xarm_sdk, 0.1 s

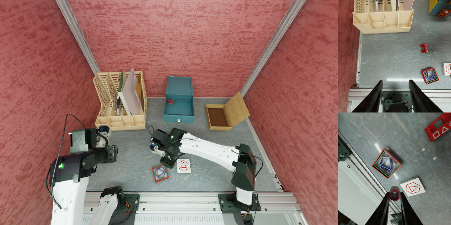R 159 54 118, -11 11 -99, 86 -48 -15, 20. L 177 321 234, 51 0 -86, 1 -100 1, 56. Camera -47 59 799, 63 -1 -78, 0 -100 1
right.set_servo_cartesian([159.2, 54.2, 117.6, -171.4, -2.3, 60.6])
right.set_gripper_position(186)
left.set_servo_cartesian([177.0, 321.4, 234.1, 179.6, -30.5, 0.9])
left.set_gripper_position(504)

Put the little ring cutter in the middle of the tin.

right.set_servo_cartesian([145.5, 72.1, 108.7, -172.0, 0.6, 62.2])
right.set_gripper_position(0)
left.set_servo_cartesian([176.9, 321.3, 234.1, 179.5, -30.4, 0.9])
left.set_gripper_position(514)
